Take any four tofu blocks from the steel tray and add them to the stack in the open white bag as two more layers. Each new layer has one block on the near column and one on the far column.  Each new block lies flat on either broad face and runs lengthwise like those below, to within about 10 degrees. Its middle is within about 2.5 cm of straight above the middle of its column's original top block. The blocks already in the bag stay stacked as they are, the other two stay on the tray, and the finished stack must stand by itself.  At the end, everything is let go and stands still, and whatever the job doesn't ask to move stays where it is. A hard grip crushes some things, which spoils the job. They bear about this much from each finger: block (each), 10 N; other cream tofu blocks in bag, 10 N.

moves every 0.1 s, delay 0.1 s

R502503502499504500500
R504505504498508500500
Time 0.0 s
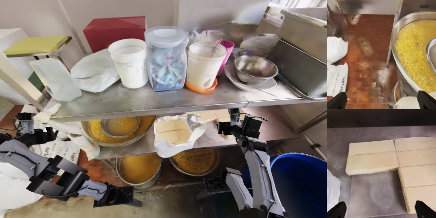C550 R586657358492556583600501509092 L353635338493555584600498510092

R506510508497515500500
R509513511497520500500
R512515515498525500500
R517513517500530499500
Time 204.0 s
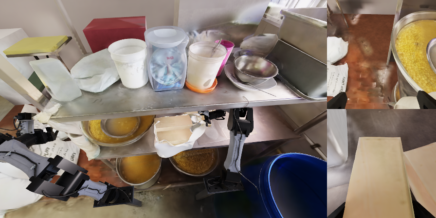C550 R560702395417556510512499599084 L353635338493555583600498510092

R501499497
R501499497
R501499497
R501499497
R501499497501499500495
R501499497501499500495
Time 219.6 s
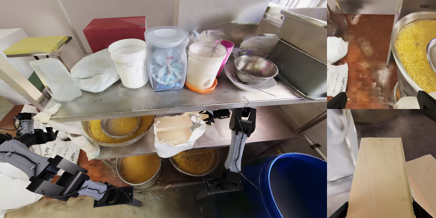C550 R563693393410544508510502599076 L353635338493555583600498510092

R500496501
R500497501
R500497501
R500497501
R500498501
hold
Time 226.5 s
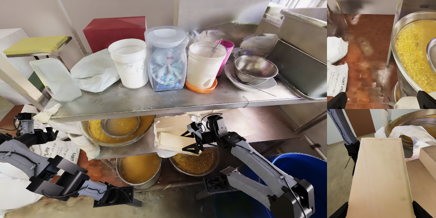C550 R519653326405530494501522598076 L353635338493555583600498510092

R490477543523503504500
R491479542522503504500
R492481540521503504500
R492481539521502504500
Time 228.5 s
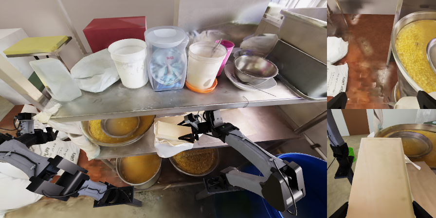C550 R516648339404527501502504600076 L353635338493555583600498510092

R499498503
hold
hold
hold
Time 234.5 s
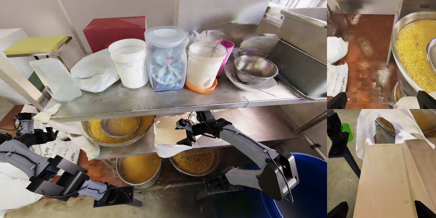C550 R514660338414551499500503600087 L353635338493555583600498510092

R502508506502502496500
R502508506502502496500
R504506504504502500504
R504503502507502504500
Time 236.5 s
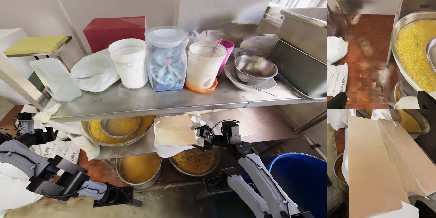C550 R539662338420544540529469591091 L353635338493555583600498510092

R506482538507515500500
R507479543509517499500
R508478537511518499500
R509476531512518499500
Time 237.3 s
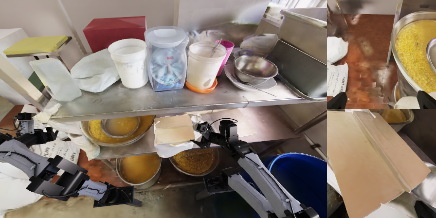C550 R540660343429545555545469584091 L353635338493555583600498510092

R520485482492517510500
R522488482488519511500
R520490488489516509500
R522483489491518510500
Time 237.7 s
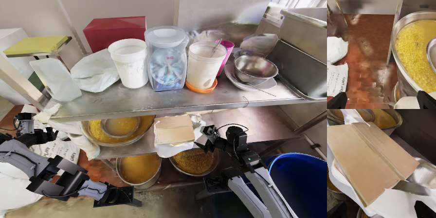C550 R545656336433541562558478578091 L353635338493555583600498510092

R524478489491520512500
R522475488492520514500
R520476489492520515500
R513483494494514511500
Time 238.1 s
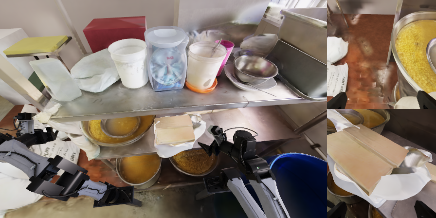C550 R551652332439541568572493569091 L353635338493555583600498510092

R509487497496510506500
R507488501500506503500
R506486502502505501500
R505486503504504501500
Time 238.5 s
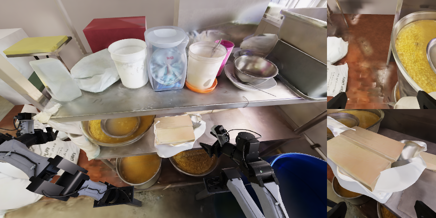C550 R552652331441543568576502565091 L353635338493555583600498510092

R504485503504503501500
R504487503505503500500
R503490503504502500500
R502494503503502499500
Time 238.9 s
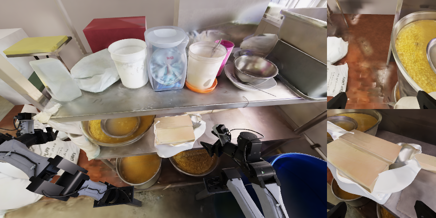C550 R553650331442541570577501563091 L353635338493555583600498510092

R501496502
R501496502
R499496501
R499496501
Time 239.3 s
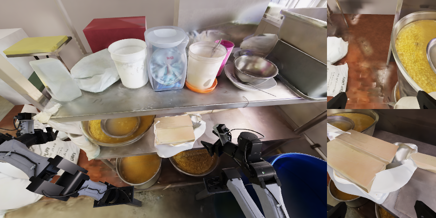C550 R554650331444542572579501561091 L353635338493555583600498510092

R498496501
R499497501
R499498500
hold
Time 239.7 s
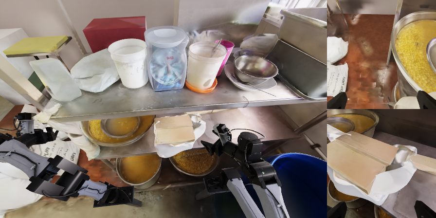C550 R554649332444540572579499562091 L353635338493555583600498510092

hold
hold
hold
hold
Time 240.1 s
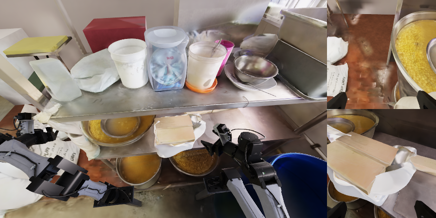C550 R554648332444540573579499562091 L353635338493555583600498510092

hold
hold
hold
hold
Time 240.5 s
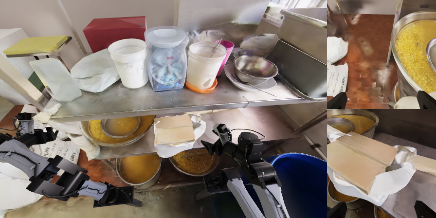C550 R554648332444540573579499562091 L353635338493555583600498510092

hold
hold
hold
hold
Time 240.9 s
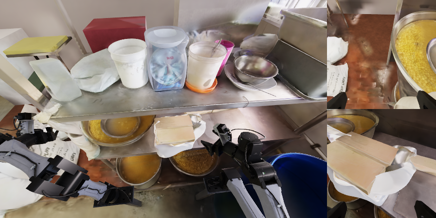C550 R554648332444540573579499562091 L353635338493555583600498510092

done
